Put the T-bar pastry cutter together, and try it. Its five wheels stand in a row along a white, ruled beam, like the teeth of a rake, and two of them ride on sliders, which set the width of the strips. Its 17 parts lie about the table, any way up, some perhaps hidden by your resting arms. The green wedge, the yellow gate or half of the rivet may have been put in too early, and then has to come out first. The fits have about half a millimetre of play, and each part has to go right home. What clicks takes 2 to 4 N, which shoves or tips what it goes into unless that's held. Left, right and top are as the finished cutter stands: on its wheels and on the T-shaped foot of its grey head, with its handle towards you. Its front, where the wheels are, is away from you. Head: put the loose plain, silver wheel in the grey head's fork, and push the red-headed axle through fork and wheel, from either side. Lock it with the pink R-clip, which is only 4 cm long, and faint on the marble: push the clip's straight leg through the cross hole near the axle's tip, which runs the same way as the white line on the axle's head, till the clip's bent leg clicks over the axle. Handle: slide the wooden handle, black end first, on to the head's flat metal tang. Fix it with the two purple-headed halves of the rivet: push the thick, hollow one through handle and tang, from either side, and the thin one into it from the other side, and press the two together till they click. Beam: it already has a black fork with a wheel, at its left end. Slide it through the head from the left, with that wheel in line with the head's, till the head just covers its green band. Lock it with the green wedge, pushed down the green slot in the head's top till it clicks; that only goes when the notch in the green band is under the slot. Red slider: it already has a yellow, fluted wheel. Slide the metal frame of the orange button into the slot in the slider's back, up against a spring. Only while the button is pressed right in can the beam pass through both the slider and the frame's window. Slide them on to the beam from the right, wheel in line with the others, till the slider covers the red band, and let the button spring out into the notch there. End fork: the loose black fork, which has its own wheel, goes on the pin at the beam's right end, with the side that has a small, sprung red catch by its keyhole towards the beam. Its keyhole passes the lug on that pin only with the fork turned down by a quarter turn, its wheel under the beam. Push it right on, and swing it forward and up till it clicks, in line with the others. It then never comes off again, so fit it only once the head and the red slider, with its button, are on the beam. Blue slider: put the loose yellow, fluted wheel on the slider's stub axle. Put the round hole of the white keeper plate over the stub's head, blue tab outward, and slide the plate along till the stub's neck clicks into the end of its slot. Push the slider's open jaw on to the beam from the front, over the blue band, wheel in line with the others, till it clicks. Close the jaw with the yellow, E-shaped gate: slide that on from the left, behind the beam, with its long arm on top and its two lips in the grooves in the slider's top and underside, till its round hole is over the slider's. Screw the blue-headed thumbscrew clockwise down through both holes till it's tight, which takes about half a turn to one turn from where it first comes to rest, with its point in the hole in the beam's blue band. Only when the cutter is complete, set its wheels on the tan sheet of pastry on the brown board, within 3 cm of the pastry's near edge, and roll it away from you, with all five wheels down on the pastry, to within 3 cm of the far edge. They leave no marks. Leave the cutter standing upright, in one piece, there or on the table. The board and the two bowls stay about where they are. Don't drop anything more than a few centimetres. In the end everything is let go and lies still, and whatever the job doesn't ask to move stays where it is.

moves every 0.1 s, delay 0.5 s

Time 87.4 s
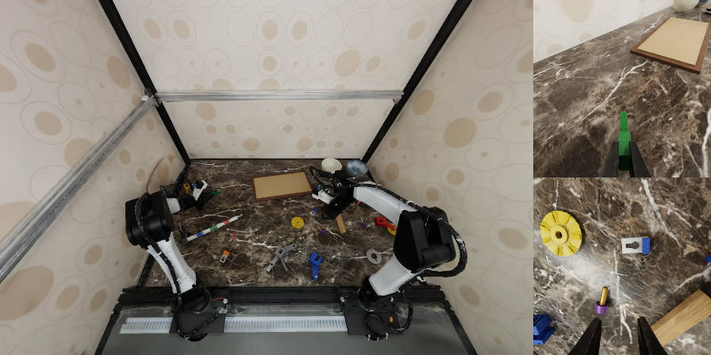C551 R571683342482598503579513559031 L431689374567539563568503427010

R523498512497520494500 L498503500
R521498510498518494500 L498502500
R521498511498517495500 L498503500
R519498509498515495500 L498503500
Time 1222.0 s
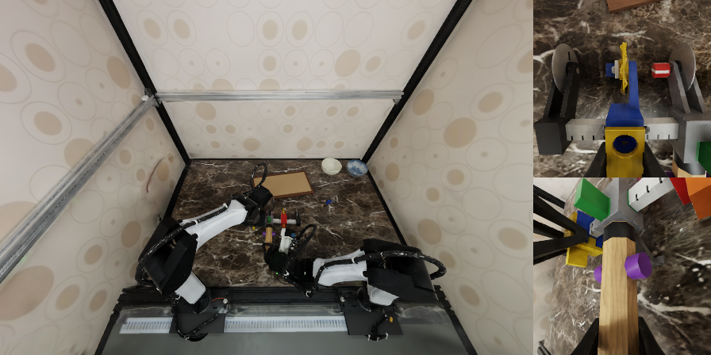C551 R502688309449554567571571497028 L488683334501596528600500495028

L501500500500499500500
L501500500500497500500
L501500501500496500500
L502500501500496500500
L501500501500501501500
L501500501500505501500
L501500501500505501500
L501500501500504501500
L501500501500499500500
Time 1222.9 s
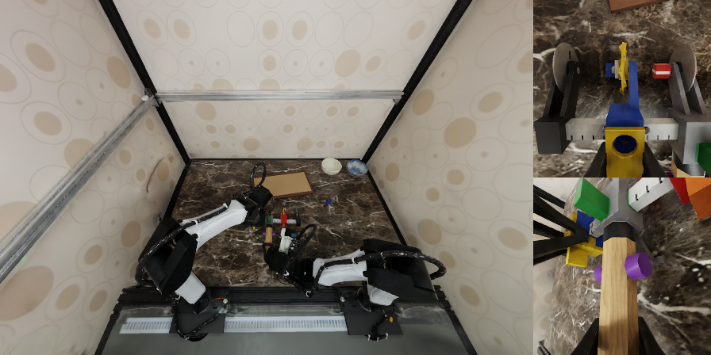C551 R502688309449554567571571497028 L488683334501596528600499497028

L502500501500495500500
L501500501500496500500
L500500501500499500500
hold
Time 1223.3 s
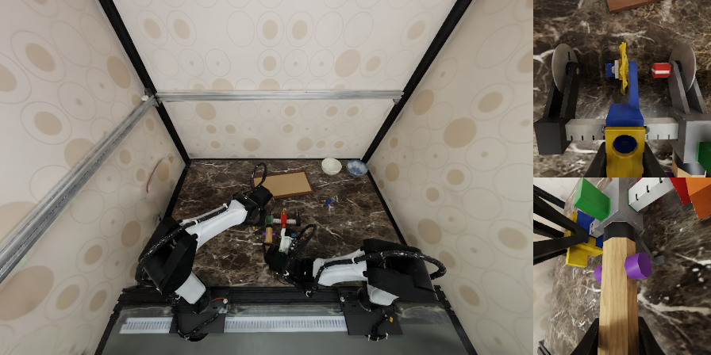C551 R502688309449554567571571497028 L488683334501596528600500493028

hold
hold
hold
L501500501500497500500
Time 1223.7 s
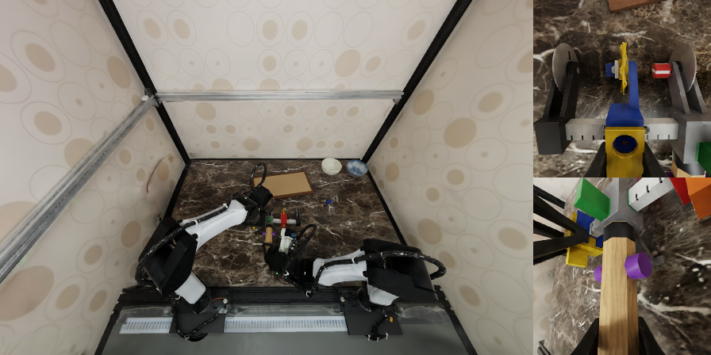C551 R502688309449554567571571497028 L488683334501596528600500495028

L502500501500495500500
L502500501500494500500
L503500501500495500500
L502500501500502501500
L501500502500509501500
L501500502500509501500
L502500501500507500500
L504500501500498499500
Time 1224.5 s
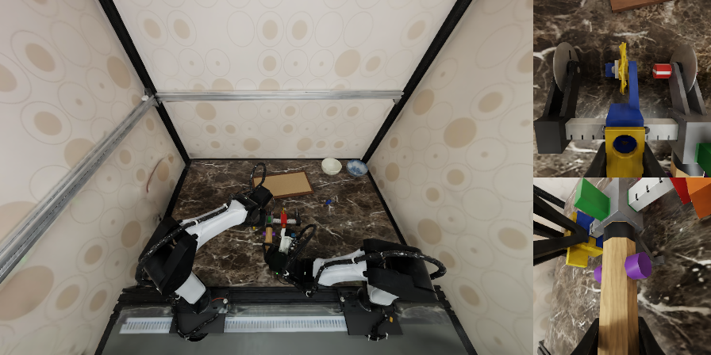C551 R502688309449554567571571497028 L488683333501596528600500498028

L504500500499491499500
L503500500499494499500
L501500502500499499500
L501500502
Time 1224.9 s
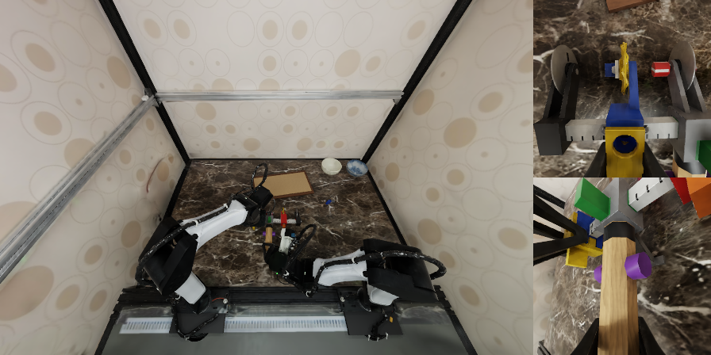C551 R502688309449554567571571497028 L488683333501596528600501492028

L501500501
L502500501
L502500501
L502500501
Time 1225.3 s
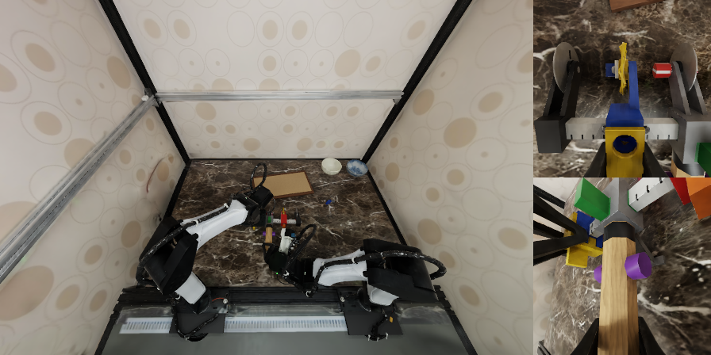C551 R502688309449554567571571497028 L488683333501596528600500496028

L502500501
L502500501
L502500501
L502500501
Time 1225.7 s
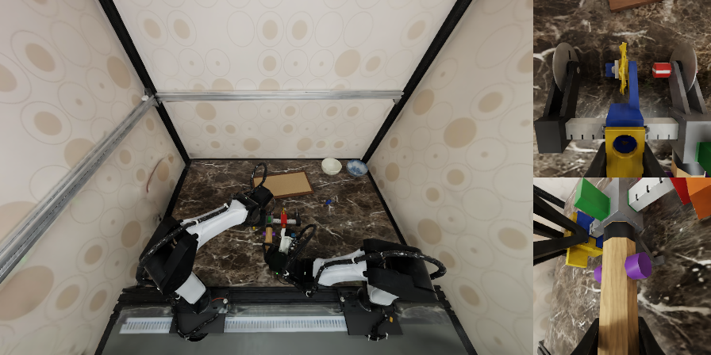C551 R502688309449554567571571497028 L488683334501596528600501495028

L502500501
L502500501
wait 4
L500500501500500500529
L499500501500500500529
L498500500500500501518
L498500499
L499501498
L498501499
L498500499
L497501499
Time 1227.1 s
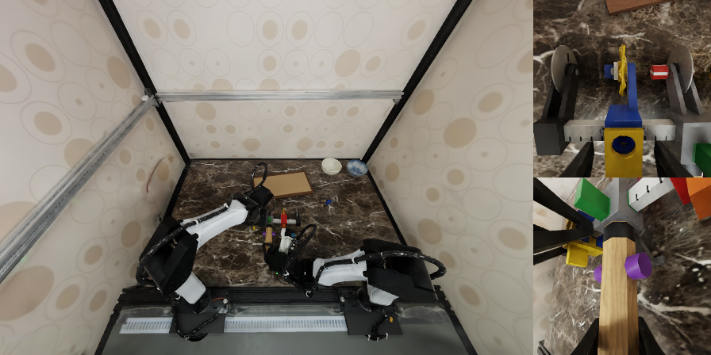C551 R502688309449554567571571497028 L489683334501596529600500495056

L498501499
L498501499
L498500499
L498501499
L498501499
L498501499
L497501499
L497501499
L498501498
R500500500500500500520 L498501498
R500500500500500500520 L498501498
R500500500500500500518 L497501499
L497501499
L498501499
L498501498
L498501498
L497500499
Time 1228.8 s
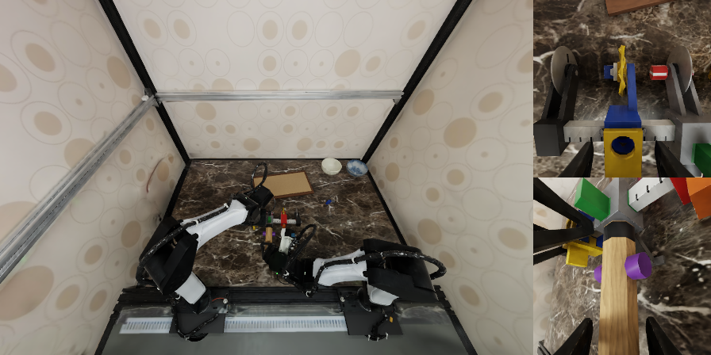C551 R502688309449554567571571497047 L489683334502596529600500495056

L497501499
L498501499
L498500499
L498501499
L498501499
L498501498
L498501498
L497501499
L497501499
R503496496 L498495497
R506492493 L498489496
R511485487 L498478493
R515480482 L498468491
R521476480500500497500 L485458486499501495500
R526475482500499495500 L470454480498501490500
R528476491500495491483 L458467478496503486500
R531483499499491487483 L452486479494504485500
R528494502499489483491 L462504479492506487500
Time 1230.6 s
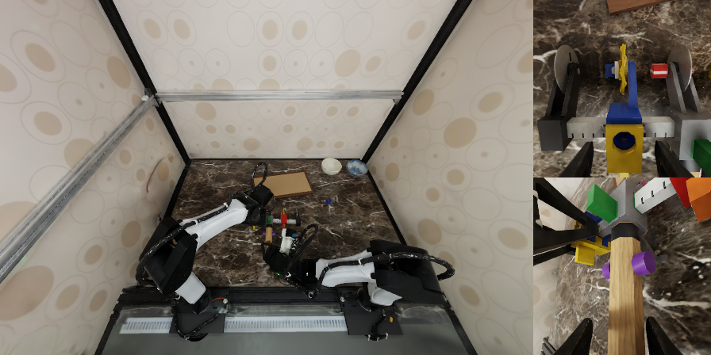C551 R503683306447552567569572499047 L489679334501596528600501494056

R527499504499486481500 L468511480492509486500
R524499504498482480500 L471510483494510483500
R517498503498483484500 L477506486496509485500
R515493503498481485500 L479506488498510484500
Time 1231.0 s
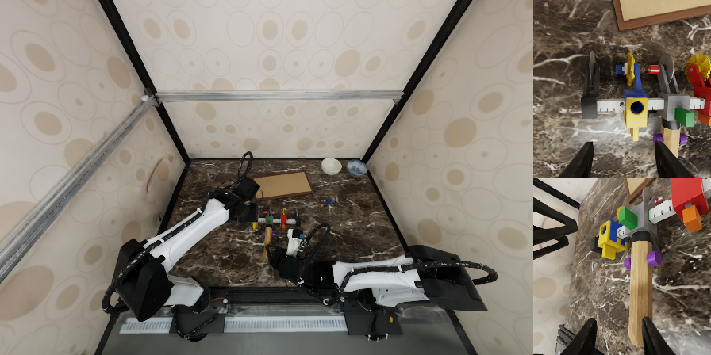C551 R508671302444552565569572502031 L477666331514594531599487496056

R514494503498479484500 L478507488498511482500
R512495502498482486500 L483507488498509484500
R513494503498480486500 L487506489498509486500
R515495504498478484500 L494507489498510486500
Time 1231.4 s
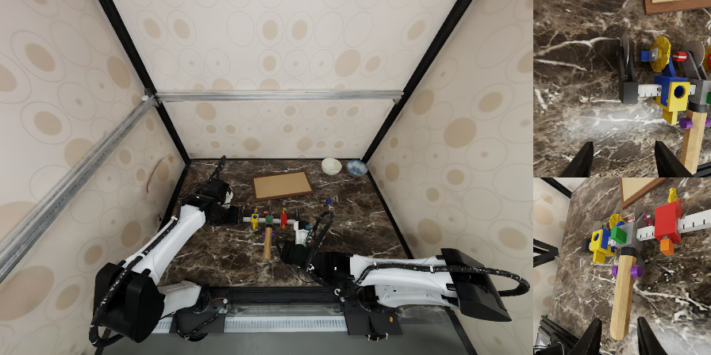C551 R517668306447561559579560509031 L463670328525594525597474498056

R520494510498477483500 L499505489498508488500
R519492509498474483500 L502503490498505491500
R519496507497473482500 L508500491498505494500
R519500506496472480500 L508499492498503495500
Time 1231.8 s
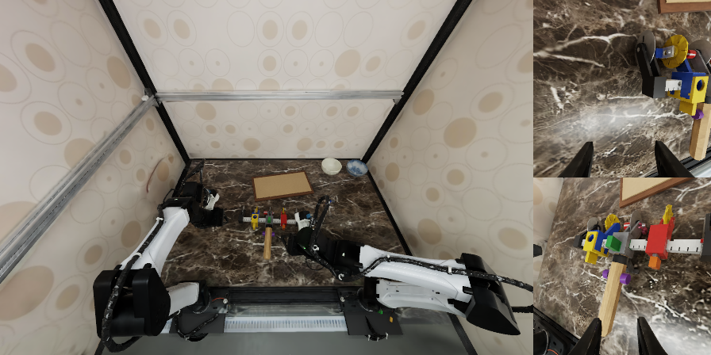C551 R521666309447568550584550521031 L454672327538590523593463494056

R519504505495472480500 L508500492498502495500
R520504505495472481500 L507500492497502495500
R521503505495472481500 L507500492497502496500
R521503506495472481500 L507500492497501496500
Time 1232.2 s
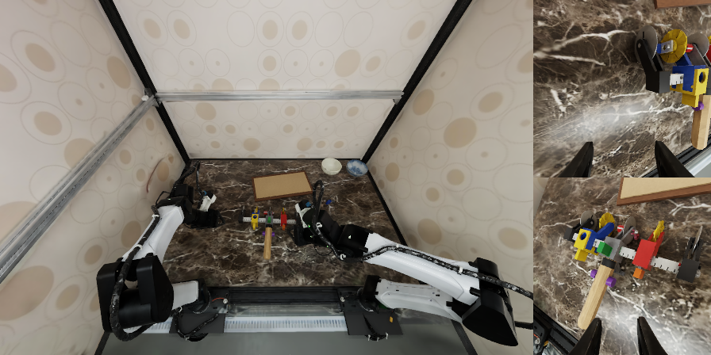C551 R528662317450576542586537536031 L452673327544587522590457490056

R521503507495472482500 L507500493497501496500
R522504507495473482500 L506500493497501496500
R523505507494474482500 L506500493497501496500
R522505507494474482500 L506500493497501496500
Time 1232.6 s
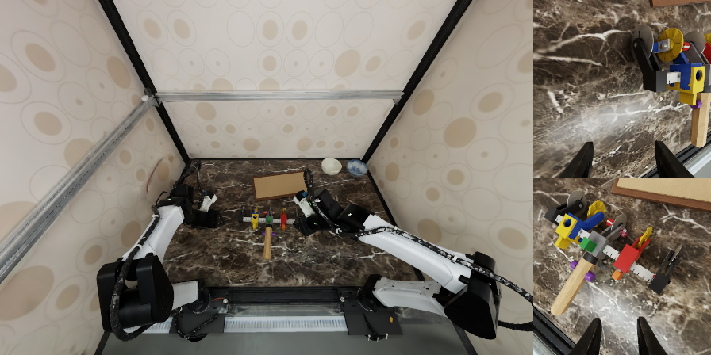C551 R534662323458586530582521554031 L452673326545587522589457488056

R523506508494474482500 L506500493497501496500
R525507509495475482500 L506500493497501496500
R527508510495476481500 L505500494498501496500
R527508511495476481500 L504501496498500497500
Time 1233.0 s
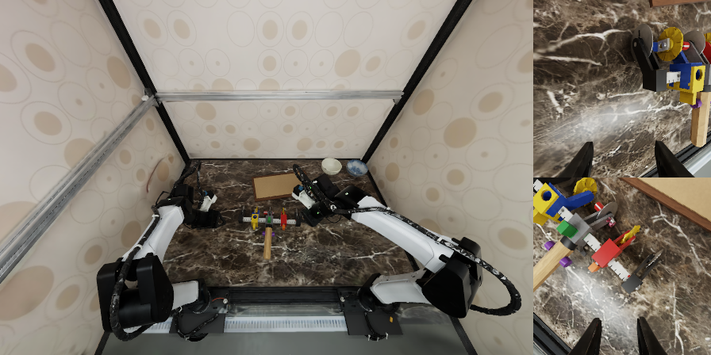C551 R540661330469593521570507571031 L452673326545587522589457488056

R527508512495476480500 L503501497
R528509513494477480500 L502501498
R529510512494477480500 L501501498
R530511513494477480500 L501501498
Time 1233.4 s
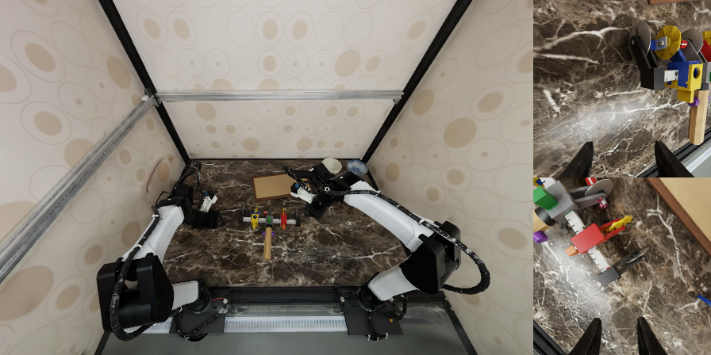C551 R546662336481597514552498585031 L453673325547586520588455488056

R530512512494477480500 L501501498
R529512514494477480500 L501501498
R529513515494478480500 L501501498
R529514516494478480500 L501501498
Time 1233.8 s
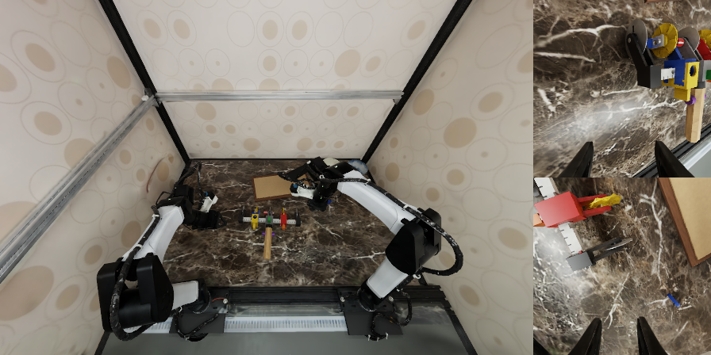C551 R552664344496599511532490594031 L453673325548586520588454488056

R530517516494478480500
R531518517494478480500
R531522520495478480500
R530524522495478481500
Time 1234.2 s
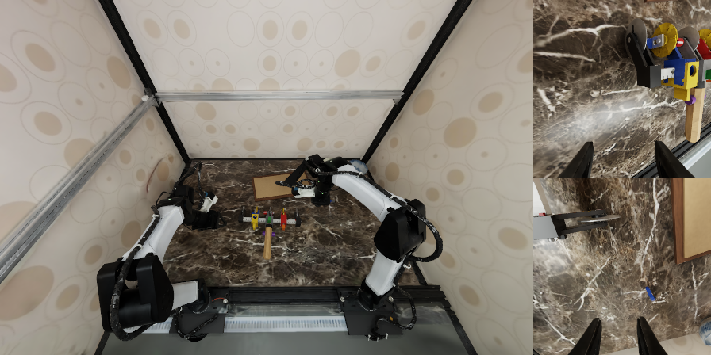C551 R559667351511599512508488599031 L453673325548586520588454488056

R522519516496484486500
R520523510495487488500
R517525506495490491500
R517527504495492492500
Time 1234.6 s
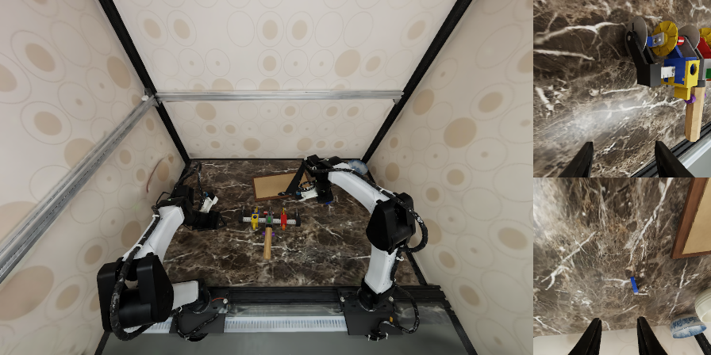C551 R567672357527595513485490598031 L454673325548585519588453489056

R516526503495494493500
R513523502495495494500
R511520501495496494500
R510518499495497495500
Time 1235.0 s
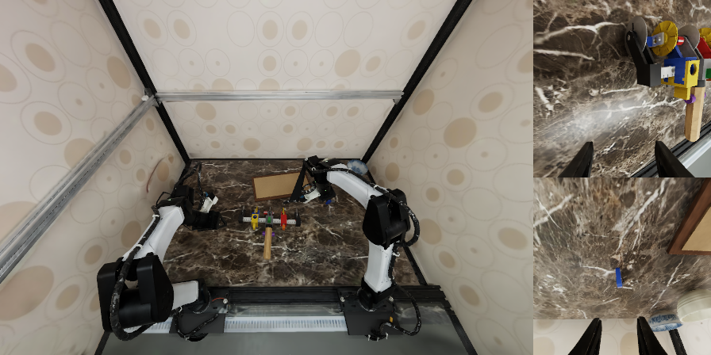C551 R572677363535592519470492595031 L454673325548585519588453489056

R510518497495498496500
R510518495495499497500
R510519494495500497500
R509518494494500498500
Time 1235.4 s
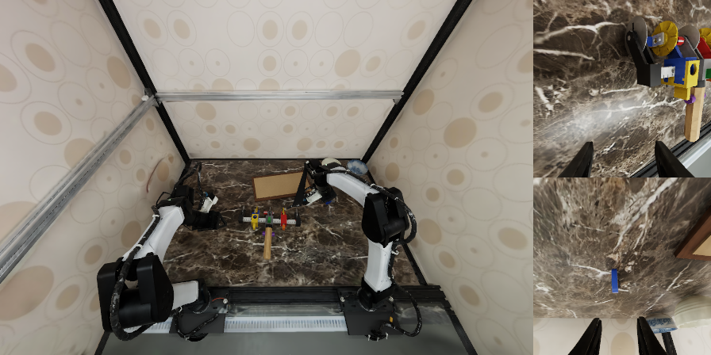C551 R575682366538590521464494593031 L454673325548585519588453489056

R508516493494501498500
R507513492494501498500
R505512491494501498500
R505512491494500498500
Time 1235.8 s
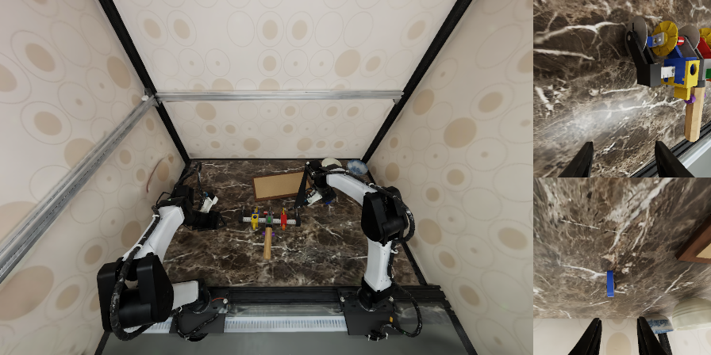C551 R577684367539589522462493592031 L454673325548585519588453489056

R505511491494500498500
R505512490494500498500
R505511490494501498500
R505511490494501498500
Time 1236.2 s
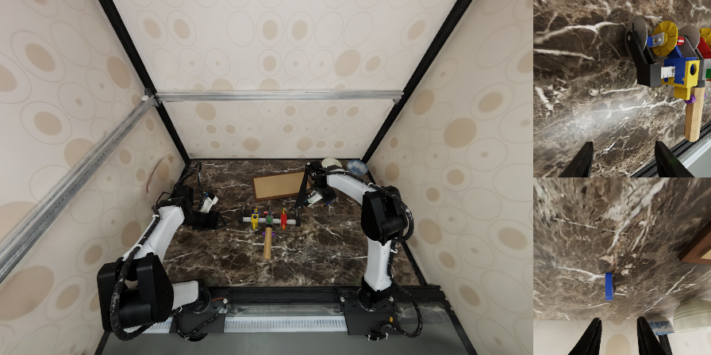C551 R577685368539589522462493592031 L454673325548585519588453489056

R505510490494501498500
R505510490494501498500
R505510490494501498500
R505510490494501498500
R505510490494501498500
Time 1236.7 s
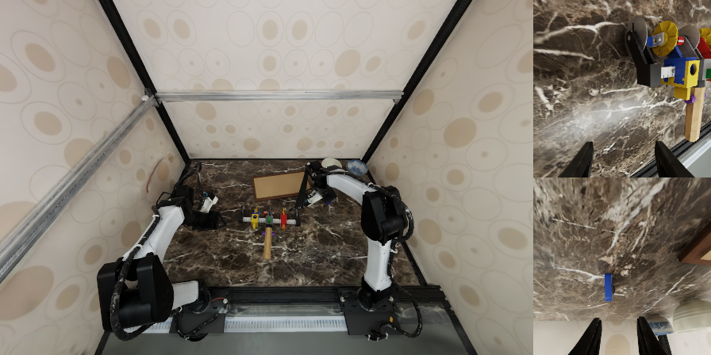C551 R577685368539589523462493592031 L454673325548585519588453489056

R505510490494501498500
R505508491495501498500
R504504494496501499500
R503501496
R502501496
R501500497
R501500498
R501500498
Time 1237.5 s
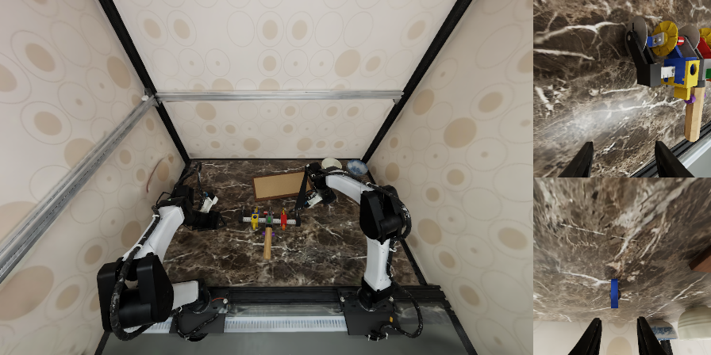C551 R578688366540590519462497592031 L454673325548585519588453489056

R505508500498502499500
R508514501498504499500
R509516502498504498500
R508513503500503499500
R506510504
R505508504
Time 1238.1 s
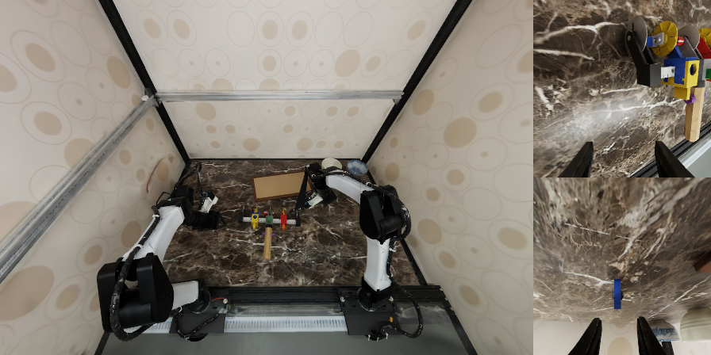C551 R578688366541590518462498593031 L454673325548585519588453489056

R505509504
R504509504
R503508503
R503507503
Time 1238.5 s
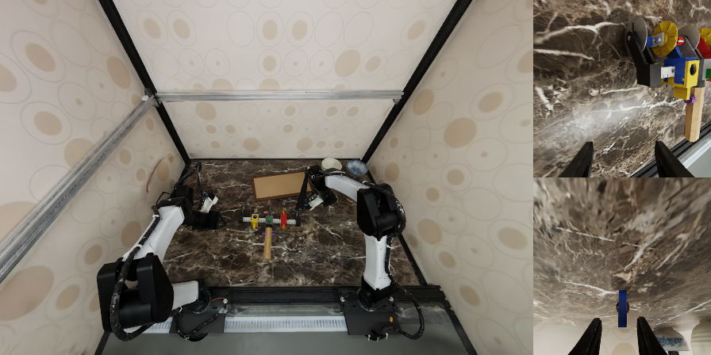C551 R581693366543589514465502594031 L454673325548585519588453489056

R503508503
R503506503
R502505502
R501503502
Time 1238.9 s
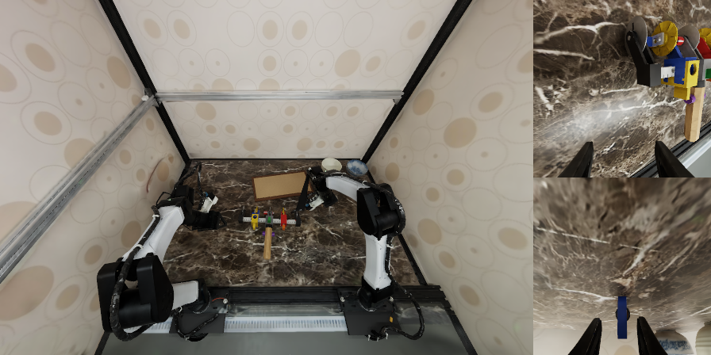C551 R582695366542589515466501594031 L454673325548585519588453489056

R500502501
hold
hold
hold
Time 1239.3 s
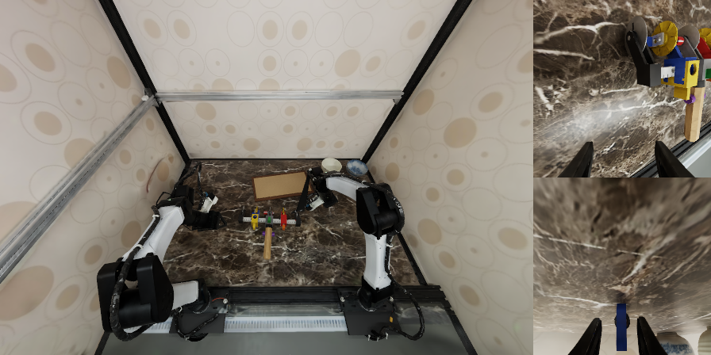C551 R583697367542589515466500594031 L454673325548585519588453489056

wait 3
R501500500499500500470
R501500500500500500470
R501499500500501500490
R500499501500501500494
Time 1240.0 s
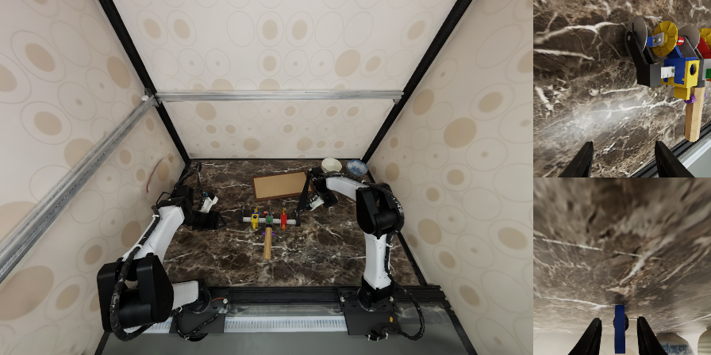C551 R583697367542589515466500594031 L454673325548585519588453489056

R501499500500501500494
R500499501500501500494
hold
hold
